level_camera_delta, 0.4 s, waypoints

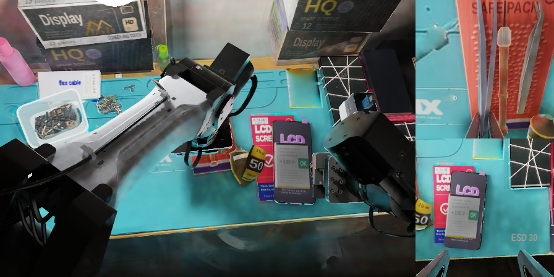R 236 532 149, -1 91 41, 100 -1 4, 77. L 15 617 215, 2 100 7, 99 -3 12, 10. Camera 653, 5 94 35, 100 -5 0

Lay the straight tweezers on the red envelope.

R500500500500500499499 L500512504500497504493
